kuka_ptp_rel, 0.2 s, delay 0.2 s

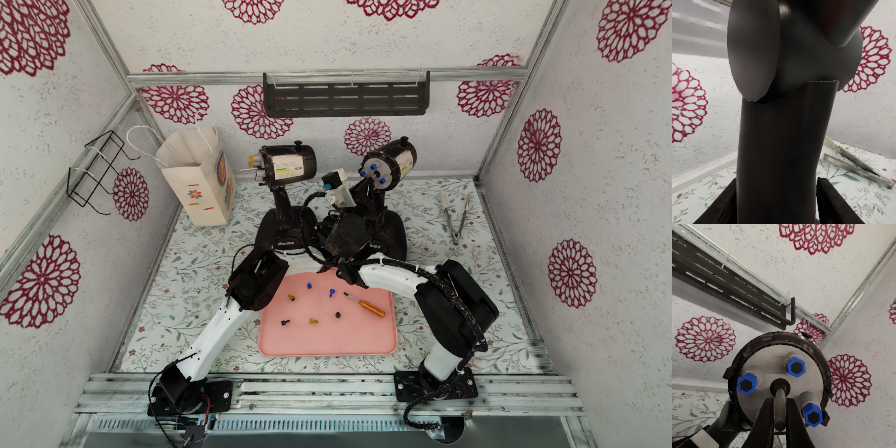R joints 40 94 55 60 66 -53, 395 -162 332, 88 -44 18, -46 -71 53, 8. L joints -45 155 109 55 6 -1, 487 -212 141, 61 -77 18, -78 -62 0, 51. Camera -159 -76 894, 61 0 -79, -5 -100 -3

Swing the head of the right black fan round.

R: PTP_REL {A1 -0.18, A2 0.11, A3 -0.12, A4 0.31, A5 0.24, A6 -0.37}
R: GRIP(46.0)
L: PTP_REL {A1 0.00, A2 0.00, A3 0.08, A4 -0.16, A5 -0.01, A6 0.02}
L: GRIP(9.2)
